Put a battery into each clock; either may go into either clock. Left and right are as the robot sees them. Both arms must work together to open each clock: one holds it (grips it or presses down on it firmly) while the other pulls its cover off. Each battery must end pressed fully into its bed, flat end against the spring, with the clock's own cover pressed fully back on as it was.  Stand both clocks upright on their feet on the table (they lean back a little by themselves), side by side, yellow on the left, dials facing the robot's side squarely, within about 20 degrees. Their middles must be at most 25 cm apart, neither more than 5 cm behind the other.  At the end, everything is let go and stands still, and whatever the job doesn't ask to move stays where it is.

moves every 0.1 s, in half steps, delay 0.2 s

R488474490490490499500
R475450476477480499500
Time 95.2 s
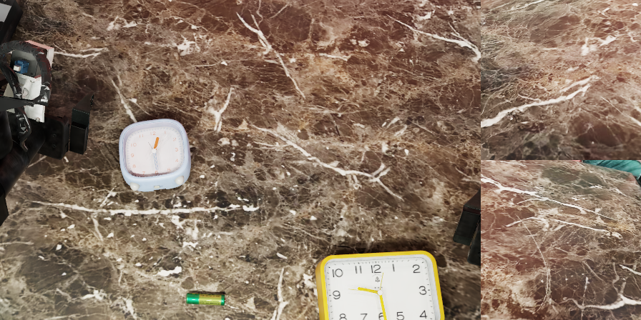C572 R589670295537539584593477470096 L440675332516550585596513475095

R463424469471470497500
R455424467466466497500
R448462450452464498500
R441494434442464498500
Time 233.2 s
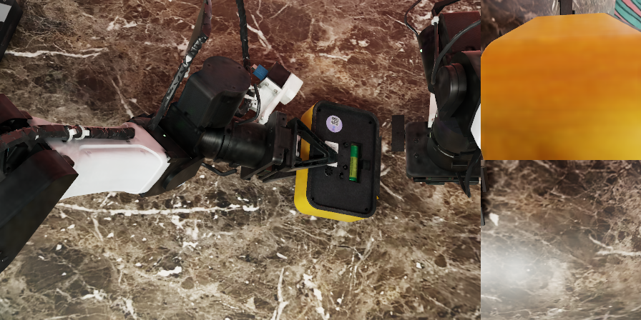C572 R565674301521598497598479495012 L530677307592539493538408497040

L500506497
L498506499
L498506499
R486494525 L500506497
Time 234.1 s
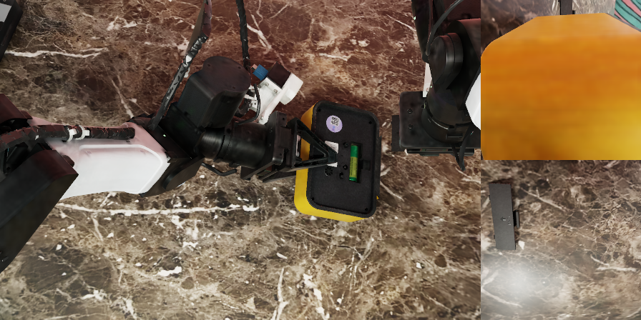C572 R561667312521598503598479495012 L530677307592539493539408497040

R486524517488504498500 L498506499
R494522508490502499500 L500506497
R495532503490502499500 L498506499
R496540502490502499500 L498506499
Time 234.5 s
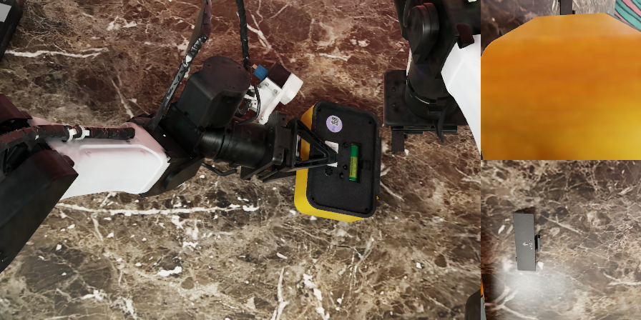C572 R558667316521598501598479494012 L530677307592539493539408497040

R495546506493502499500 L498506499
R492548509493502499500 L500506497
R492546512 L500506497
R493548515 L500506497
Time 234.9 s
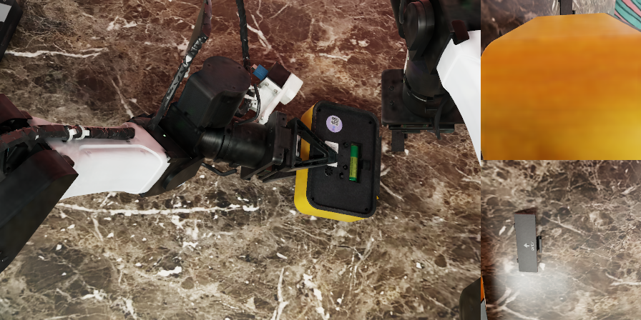C572 R558669316522598499597478494012 L530677307592539493539408497040

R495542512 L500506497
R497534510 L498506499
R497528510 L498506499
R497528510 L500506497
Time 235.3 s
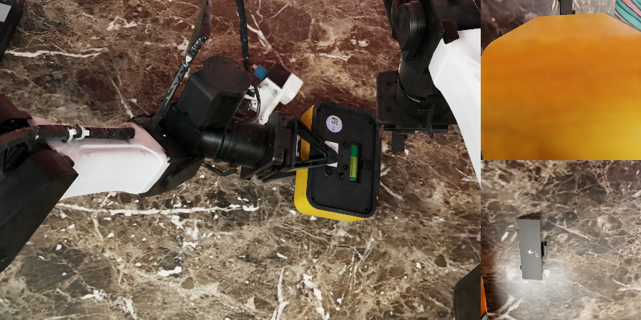C572 R557671316522598498597478494012 L530677307592539493539408497040

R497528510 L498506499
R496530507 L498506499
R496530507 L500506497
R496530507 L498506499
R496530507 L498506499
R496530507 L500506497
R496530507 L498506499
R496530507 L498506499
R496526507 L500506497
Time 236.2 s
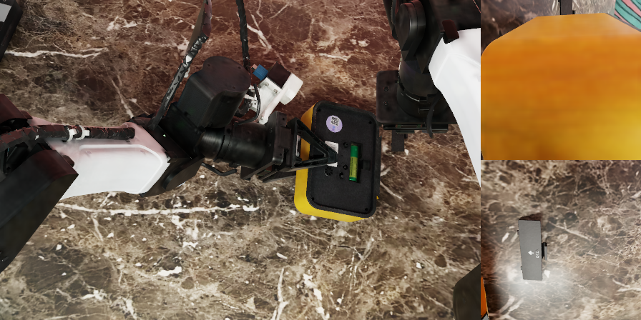C572 R557671316522598498597478494012 L530677307592539493539408497040

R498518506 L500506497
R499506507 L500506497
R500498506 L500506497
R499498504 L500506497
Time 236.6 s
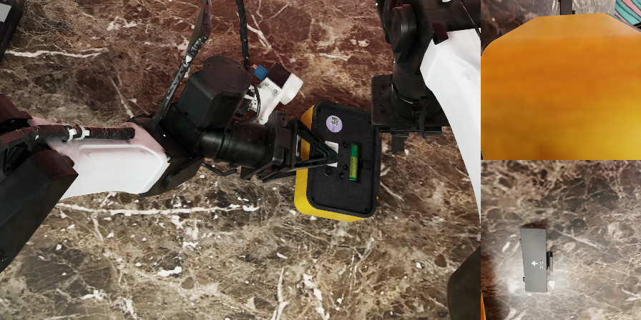C572 R557675317522597496597478494012 L530677307592539493539408497040

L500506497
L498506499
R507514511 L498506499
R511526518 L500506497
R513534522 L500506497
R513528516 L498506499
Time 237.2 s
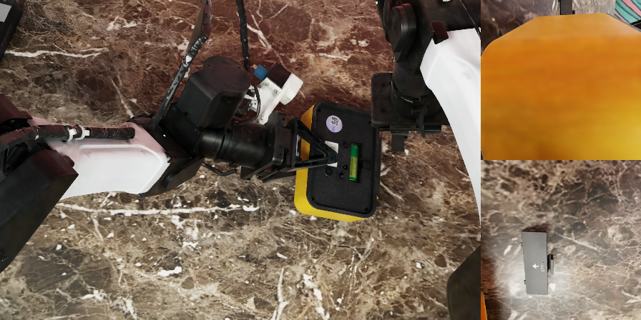C572 R557677318522598497597478494012 L530677307592539493539408497040

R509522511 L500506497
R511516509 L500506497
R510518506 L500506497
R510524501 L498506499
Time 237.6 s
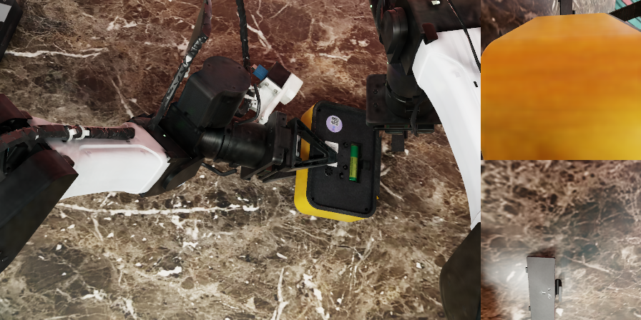C572 R556680320522598497597478494012 L530677307592539493539408497040

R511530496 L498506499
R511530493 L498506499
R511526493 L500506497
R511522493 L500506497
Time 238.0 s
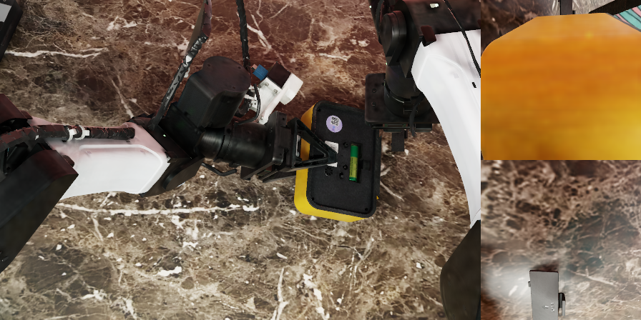C572 R556682321522598499597478493012 L530677307592539493539408497040

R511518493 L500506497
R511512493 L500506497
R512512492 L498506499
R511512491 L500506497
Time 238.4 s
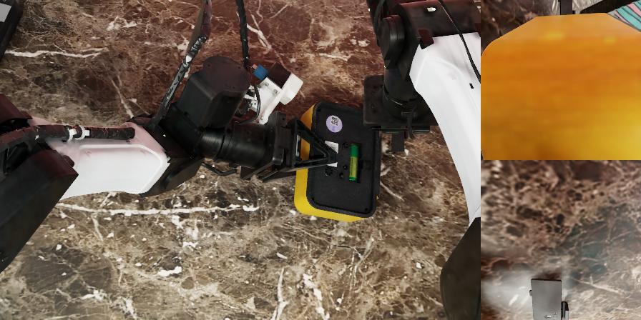C572 R556683321522598499597478493012 L530677307592539493539408497040

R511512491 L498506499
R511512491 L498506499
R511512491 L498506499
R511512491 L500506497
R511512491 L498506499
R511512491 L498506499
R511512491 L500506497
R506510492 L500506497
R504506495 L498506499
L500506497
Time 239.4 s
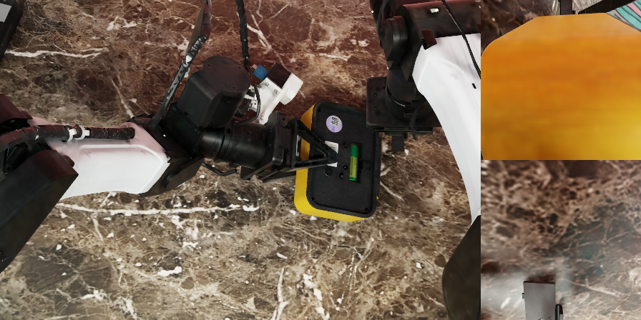C572 R558685320522598497597478494012 L530677307592539493539408497040

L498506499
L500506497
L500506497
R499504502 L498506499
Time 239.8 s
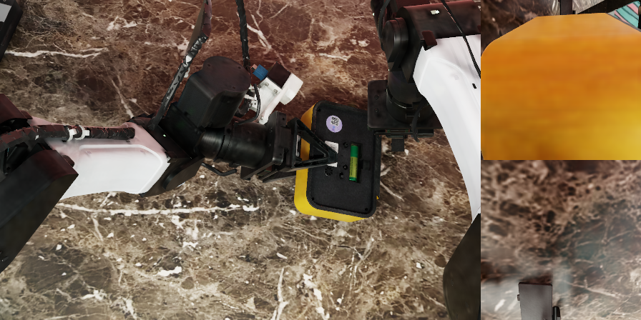C572 R558685320522598497597478495012 L530677307592539493539408497040

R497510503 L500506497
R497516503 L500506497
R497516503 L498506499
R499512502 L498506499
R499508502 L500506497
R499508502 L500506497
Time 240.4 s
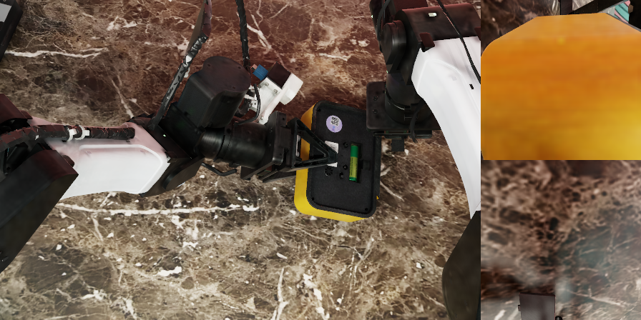C572 R558687320522598497597478495012 L530677307592539493539408497040

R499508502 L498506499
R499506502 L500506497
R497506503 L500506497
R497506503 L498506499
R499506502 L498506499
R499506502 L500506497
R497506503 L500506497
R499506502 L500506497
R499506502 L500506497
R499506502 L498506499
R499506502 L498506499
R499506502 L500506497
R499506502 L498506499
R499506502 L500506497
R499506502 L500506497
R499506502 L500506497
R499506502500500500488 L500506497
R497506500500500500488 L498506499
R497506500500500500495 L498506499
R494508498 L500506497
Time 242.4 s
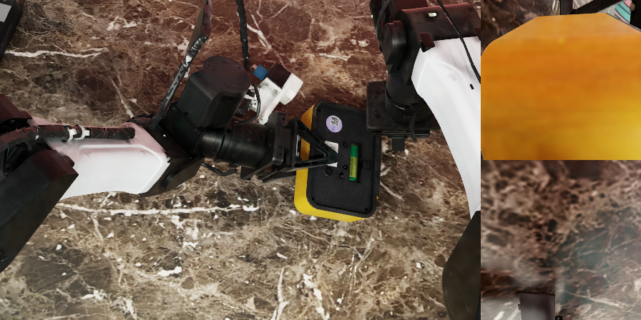C572 R559686320523597497597476495000 L530677307592539493539408497040

R494508498 L500506497
R494510498 L498506499
R493508496 L498506499
R493508496 L498506499
R494508498 L500506497
R495508496 L500506497
R494508498 L500506497
R493508496 L500506497
R493508496 L498506499
R494508498 L500506497
R493470496499500517500 L500506497
R493430496499500528500 L500506497
R479398488502500541500 L500506497
R467370477504500551500 L500506497
R442368451505500556500 L498506499
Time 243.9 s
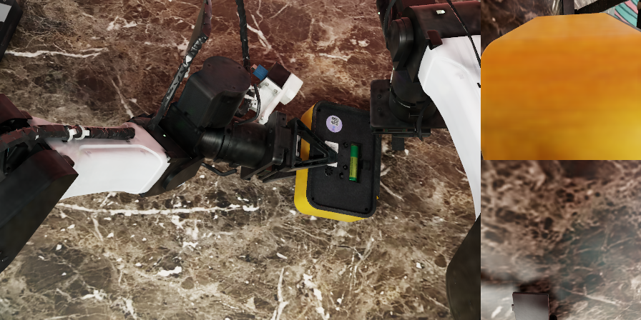C572 R559683320513599496599487493000 L530677307592539493539408497040

R421362436509498560500 L498504499
R433386446509498545500 L500506497
R437410457510498540500 L500506497
R443434468510498535500 L500506497
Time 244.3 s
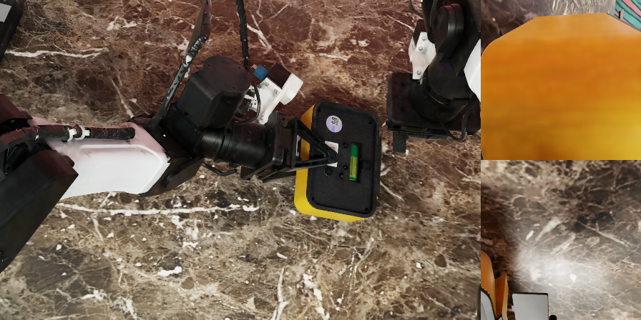C572 R553671313492600496599507491001 L530677307592539493539408497040

R446448462507498532500 L498506499
R450440473509500529500 L498506499
R455434485513500524500 L500506497
R459438489515500523500 L500506497
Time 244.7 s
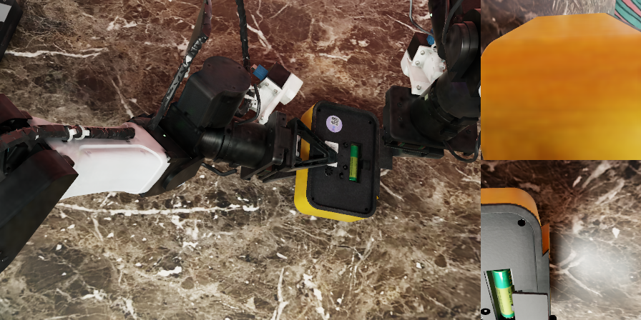C572 R548668307479598495597520491001 L530677307592539493539408497040

R462448486513500522500 L500506497
R465454486510500522500 L500506497
R465456489512500520500 L498506499
R468454491513500522500 L500506497
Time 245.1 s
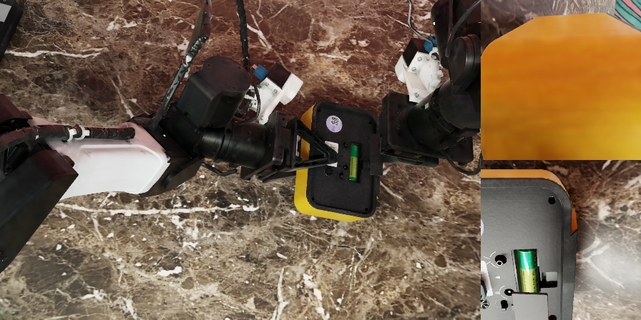C572 R545668304473596496596526491001 L530677307592539493539408497040

R468454488513500522500 L500506497
R473450495513500519500 L500506497
R477448502514500514500 L498506499
R480448504512500510500 L500506497
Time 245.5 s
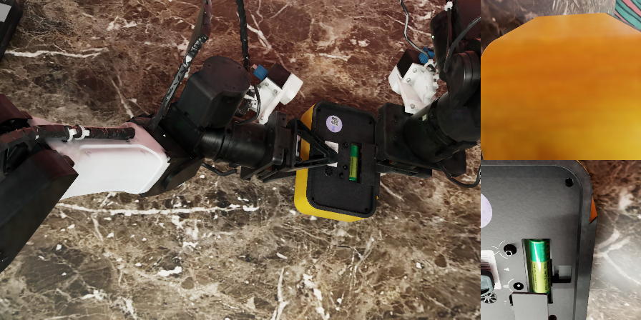C572 R542669302468595496594532491000 L530677307592539493539408497040

R483448501511500509500 L500506497
R486448498511500509500 L498506499
R486448498511500509500 L498506499
R486450498511500509500 L500506497
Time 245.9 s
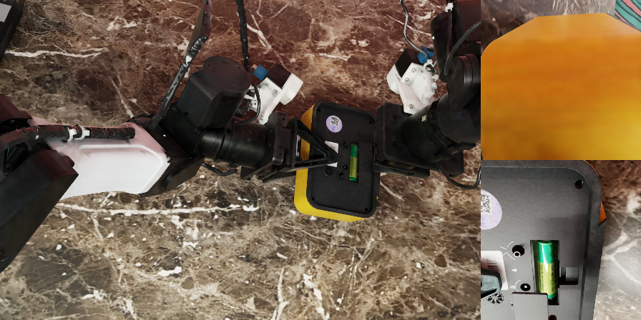C572 R542669303467594497594533491001 L530677307592539493539408497040

R486450498509500508500 L500506497
R486450498508500509500 L498506499
R486450498508500509500 L500506497
R486450498509500508500 L500506497
R486450498509500508500 L498506499
R487450500509500508500 L498506499
R487450500509500508500 L500506497
R486450498509500508500 L500506497
R486450498509500508500 L500506497
R487450500509500508500 L500506497
R487450500509500508500 L498506499
R486450498509500508500 L498506499
R486450498509500508500 L500506497
R487450500509500508500 L500506497
R487450500509500508500 L498506499
R487450500509500508500 L498506499
R486450498509500508500 L500506497
R486450498509500508500 L500506497
R488454498508500506500 L500506497
R488462498505500507500 L500506497
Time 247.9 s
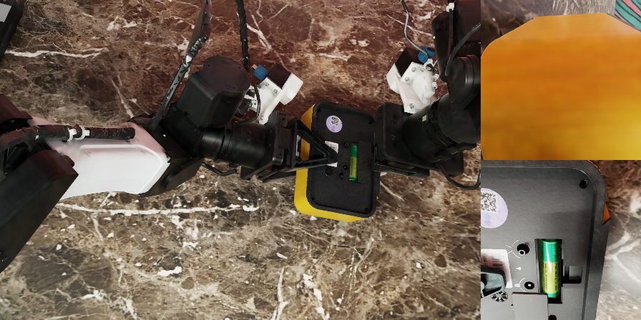C572 R542667303466594499594534492000 L530677307592539493539408497040

R488466498505500507500 L498506499
R488466498505500507500 L500506497
R490466499505500507500 L500506497
R491466498506502505500 L498506499
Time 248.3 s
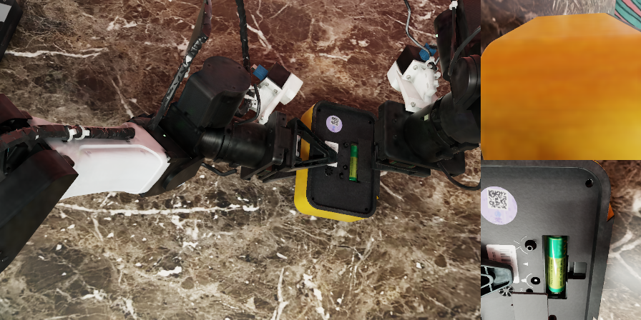C572 R541666303465594499593535492001 L530677307592539493539408497040

R491466498506500505500 L498506499
R491466498506500505500 L500506497
R491468498505500504500 L500506497
R491468498505500504500 L500506497
R496486507505502507500 L498506499
R500500513505502510500 L498506499
R498504514505500510500 L500506497
R497514510504500508500 L500504497
R496522507504498508500 L500506497
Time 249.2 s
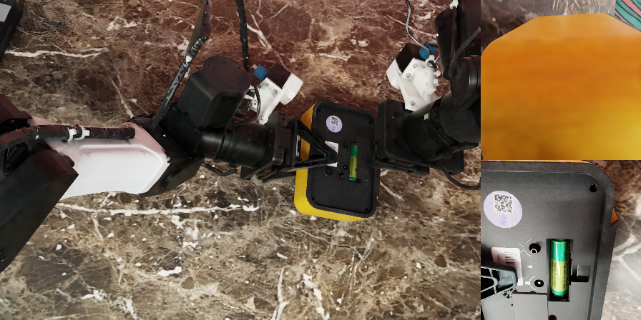C572 R541667304464593501593536492000 L530677307592539493539408497040

R496528505501498508500 L500506497
R496522505500498506500 L498506499
R495518506500498506500 L500506497
R495516503 L500506497
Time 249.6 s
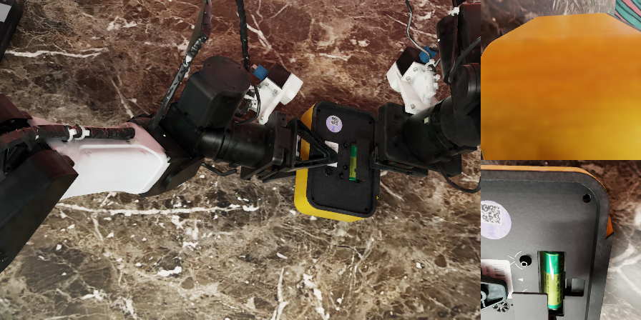C572 R541670305462593501592537492000 L530677307592539493539408497040

R493518502 L500504497
R494520500 L498506499
R494520500 L498506499
R494514500 L500504497
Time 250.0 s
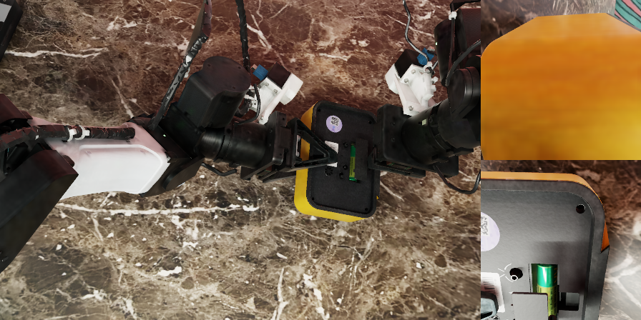C572 R541673305462593502592538492001 L530677307592539493539408497040

R494508500 L500504497
R494502500 L500506497
R494502500 L500506497
R494502498 L500506497
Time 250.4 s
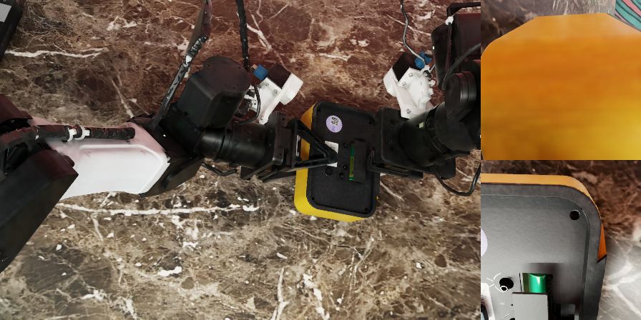C572 R541674305462593502592538492000 L530677307592539493539408497040

R494502498 L498506499
R494502498 L498506499
R494502498 L500506497
R494502498 L500506497
R496502499 L500506497
L498506499
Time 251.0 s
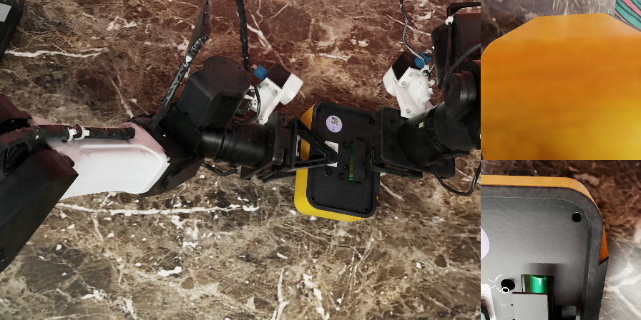C572 R541674305462592502592539493000 L530677307592539493539408497040

L500506497
L500506497
R498496499 L500506497
L498506499
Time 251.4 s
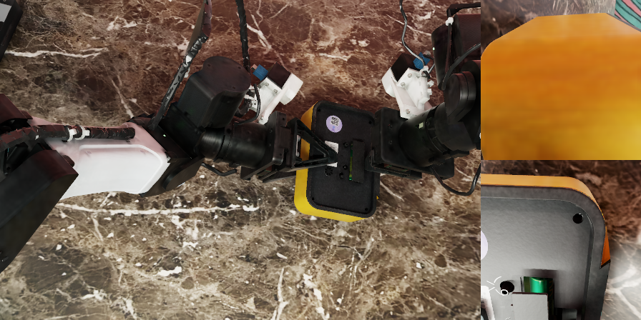C572 R541675305460592501592540493000 L530677307592539493539408497040

L500506497
L500506497
L500506497
L500506497
L498506499
R500500503 L498506499
R504502508 L500506497
R504500508 L498506499
R502500507 L500506497
R500496506 L498506499
R499494504 L500506497
R500496503 L500504497
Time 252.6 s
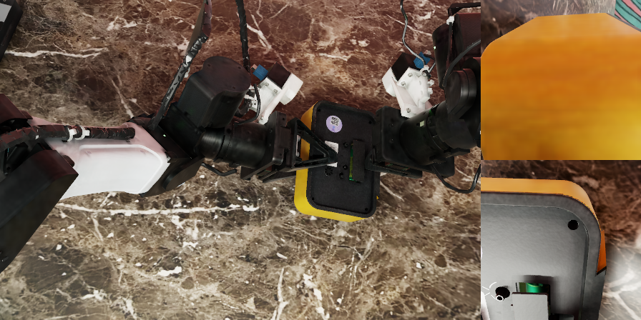C572 R541675306460592501591540493000 L530677307592539493539408497040

R500496506 L498506499
R500496506 L500506497
R500496506 L500506497
R500496506 L500506497
R500496506 L498506499
R500496506 L498506499
R500496503 L500506497
L500504497
L500504497
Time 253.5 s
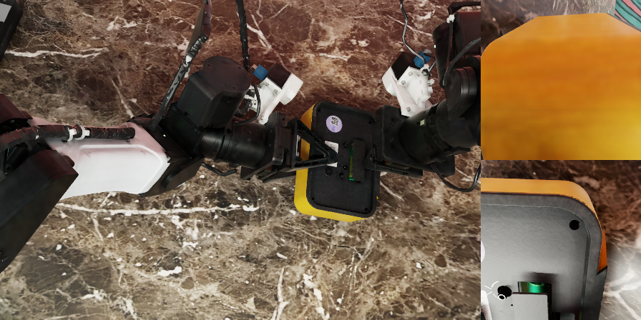C572 R541675306460592501591540493000 L530677307592539493539408497040

L498506499
R502500504 L500504497
R504500508 L500506497
R504500508 L498504499
R502500507 L500506497
R503502505 L500506497
R503502505 L500504497
R503502505 L500506497
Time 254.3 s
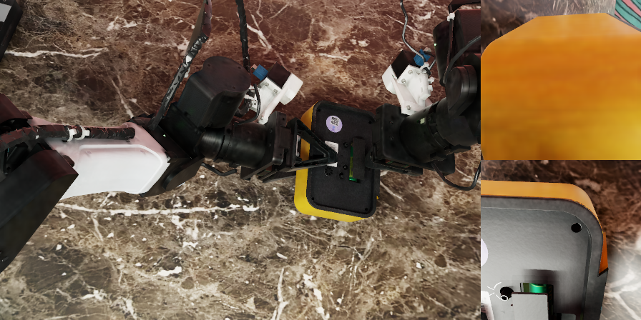C572 R541675306460592500591540493000 L530677307592539493539408497040

R503502505 L498506499
R503502505 L498504499
R503500505 L500506497
R503500505 L500506497
R500500506 L500506497
R500500506 L498504499
R500500506 L500506497
R500500506 L500504497
R500500506 L500506497
R500502506 L498504499
R500502503 L498504499
L500506497
L500506497
L500504497
R497502497 L500504497
R492502494 L500506497
R495502493 L500506497
R497502495 L498506499
R500502494 L498506499
R498502496 L500504497
R498502496 L500504497
R498502496 L500506497
R498502496 L498506499
R498502496 L500504497
R498502496 L500506497
R500500497 L498504499
L500506497
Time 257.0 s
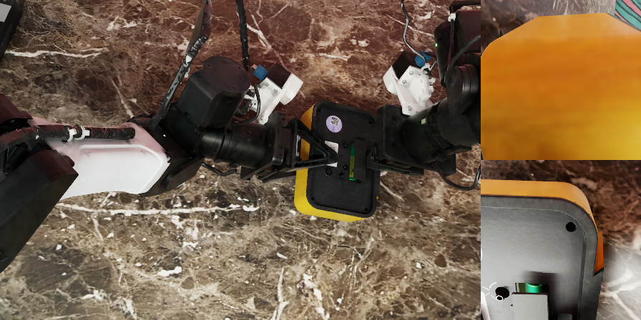C572 R542675306460592500591540492000 L530677307592539493539408497040

R503496497 L500506497
R503494497 L498506499
R503494497 L500506497
R503494497 L500504497
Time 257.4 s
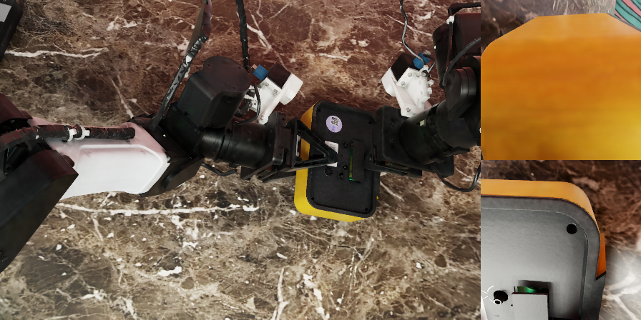C572 R541676306459591500591541492000 L530677307592539493539408497040

R503494497 L500506497
R503494497 L498506499
R503494497 L500504497
R503494497 L500504497
R503494497 L498506499
R501494498 L500506497
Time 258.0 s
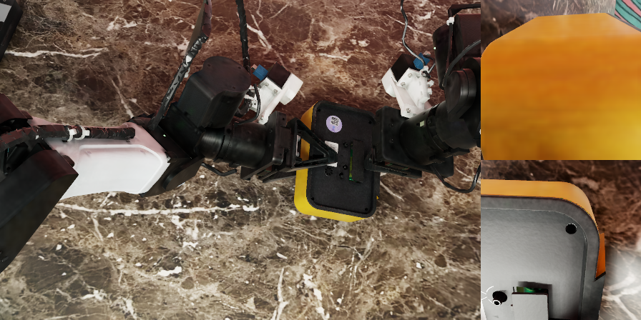C572 R541676306459591501591541492000 L530677307592539493539408497040

R501494498 L500504497
R503494500 L500504497
R502496501 L498504499
R502496501 L500506497
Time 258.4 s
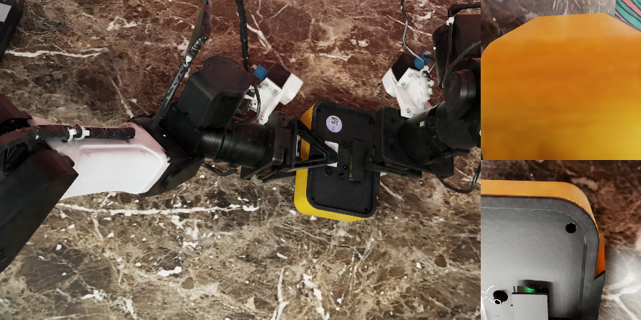C572 R541676306460592501591540492000 L530677307592539493539408497040

R502502501 L500506497
R502508501 L498506499
R500512500 L498506499
R498516499 L500504497
R498522496 L500504497
R498528493 L498506499
R498524493 L500506497
